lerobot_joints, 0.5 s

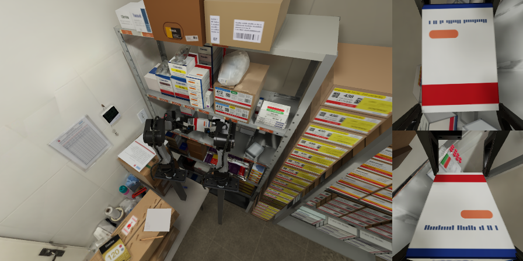R joints -1 98 36 26 -57 -89, 359 -31 131, 46 83 -32, 60 -2 80, 86. L joints 9 92 39 6 50 102, 367 94 131, 56 -69 -46, -61 4 -79, 92. Camera -394 -204 1078, 58 21 -78, 21 -97 -11
{"right_j1.pos": -1.0, "right_j2.pos": 98.1, "right_j3.pos": 35.5, "right_j4.pos": 26.0, "right_j5.pos": -56.7, "right_j6.pos": -89.1, "right_grip.pos": 92, "left_j1.pos": 8.6, "left_j2.pos": 91.7, "left_j3.pos": 39.2, "left_j4.pos": 6.2, "left_j5.pos": 49.7, "left_j6.pos": 102.2, "left_grip.pos": 99}

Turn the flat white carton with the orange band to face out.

{"right_j1.pos": 0.4, "right_j2.pos": 96.1, "right_j3.pos": 28.0, "right_j4.pos": 39.4, "right_j5.pos": -49.6, "right_j6.pos": -75.4, "right_grip.pos": 87, "left_j1.pos": 14.6, "left_j2.pos": 88.4, "left_j3.pos": 40.3, "left_j4.pos": -4.1, "left_j5.pos": 59.2, "left_j6.pos": 91.3, "left_grip.pos": 100}
